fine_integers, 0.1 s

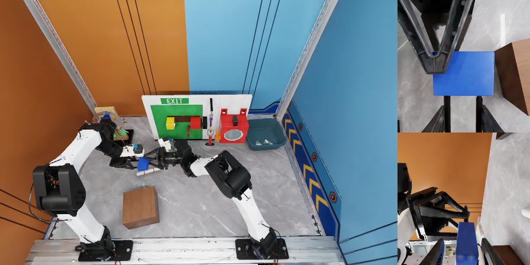R 341 173 144, 1 100 -6, 2 -6 -100, 45. L 321 237 142, -1 -44 -90, -100 1 1, 43. Camera -123 -69 888, 64 0 -77, -1 -100 -1
34145,17337,14357,-16347,-104,-275,4487,32065,23660,14159,19522,-19684,4482,4272

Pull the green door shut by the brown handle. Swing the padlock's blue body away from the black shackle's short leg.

33932,17565,13933,-16406,100,-146,4468,32058,23660,14160,19519,-19673,4463,3632
